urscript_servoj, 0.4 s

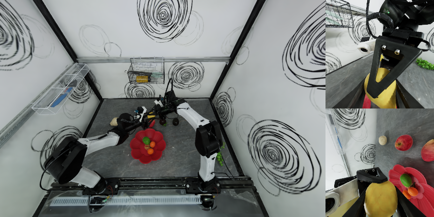R joints 23 113 97 -41 -57 35, 372 12 215, -6 89 -45, 9 -45 -89, 51. L joints -30 93 45 42 24 0, 371 12 212, 58 -81 -10, -81 -59 5, 50. Camera -57 -60 799, 64 -1 -77, -1 -100 0
servoj([0.4057, 1.9723, 1.7015, -0.7102, -0.9950, 0.6113]) # right
rq_move(110) # right
servoj([-0.5272, 1.6223, 0.7776, 0.7253, 0.4237, -0.0016]) # left
rq_move(115) # left

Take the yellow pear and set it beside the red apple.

servoj([0.4051, 1.9723, 1.7028, -0.7102, -0.9928, 0.6120]) # right
rq_move(209) # right
servoj([-0.5260, 1.6266, 0.7786, 0.7327, 0.4269, -0.0037]) # left
rq_move(233) # left
